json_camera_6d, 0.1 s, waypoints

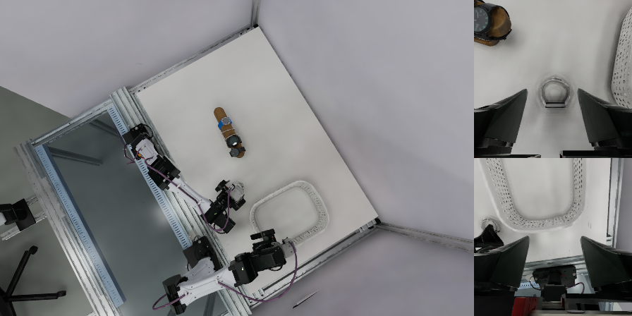R 119 343 1155, 51 -10 85, 36 93 -10, 85. L -5 139 1324, 60 -58 55, 72 69 -6, 84. Camera 1397, 1 -12 -99
{"right": {"position": [0.119, 0.343, 1.155], "rotation": [0.782, -0.360, -0.509, 0.359, 0.927, -0.103], "gripper": 0.085}, "left": {"position": [-0.005, 0.139, 1.324], "rotation": [0.348, -0.434, -0.831, 0.721, 0.691, -0.059], "gripper": 0.084}}

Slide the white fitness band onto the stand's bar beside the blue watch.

{"right": {"position": [0.120, 0.343, 1.155], "rotation": [0.782, -0.358, -0.511, 0.355, 0.929, -0.109], "gripper": 0.085}, "left": {"position": [-0.005, 0.140, 1.324], "rotation": [0.339, -0.442, -0.831, 0.723, 0.687, -0.070], "gripper": 0.085}}
